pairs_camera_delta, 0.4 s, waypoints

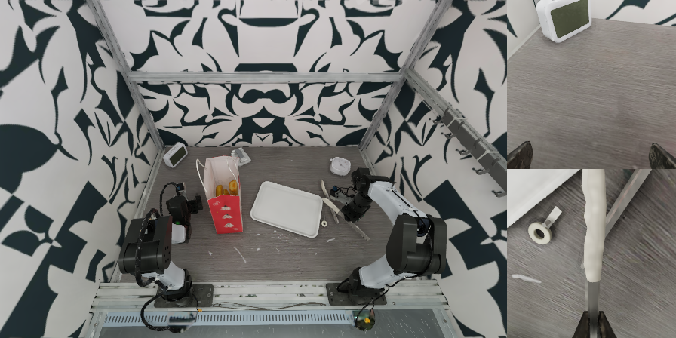R 389 201 877, -1 63 78, 79 -47 39, 7. L -299 126 952, -18 -43 89, 98 -15 13, 92. Camera 882, 1 -63 -78

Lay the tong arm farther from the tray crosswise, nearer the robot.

R: position x=-10 y=+53 z=-32 rotation rx=+0.0 ry=-24.0 rz=-29.5 grip=-7 | L: position x=+0 y=+0 z=+0
